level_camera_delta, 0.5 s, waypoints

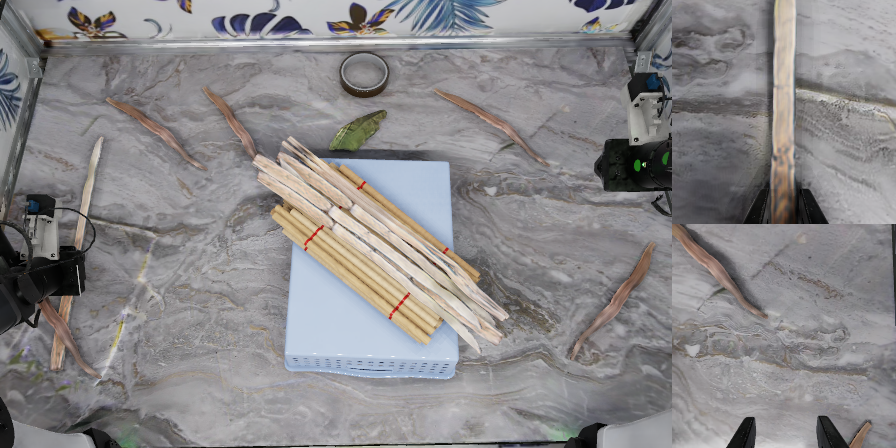R 389 683 394, -1 88 47, 100 0 1, 37. L -424 823 311, 0 81 59, 100 0 1, 19. Camera 838, -1 91 41, 100 1 0

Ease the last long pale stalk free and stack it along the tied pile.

R500500500500500500499 L499501501500500500486
